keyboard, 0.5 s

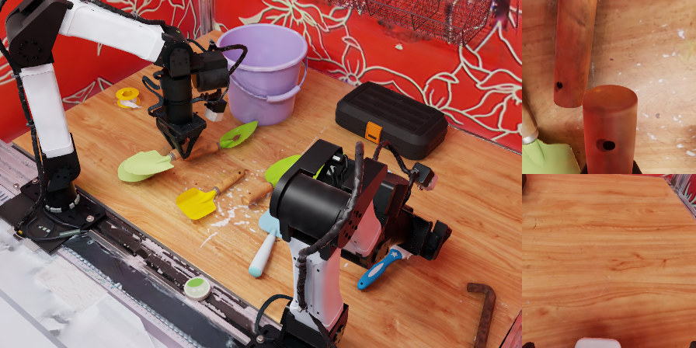R 304 788 771, 70 44 57, 67 -13 -73, 92. L -162 789 980, -3 100 0, 67 2 -74, 21. Camera 856, 0 66 75, 100 -1 0

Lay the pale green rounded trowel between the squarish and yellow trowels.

L> d2 f29 s4 q1 x11
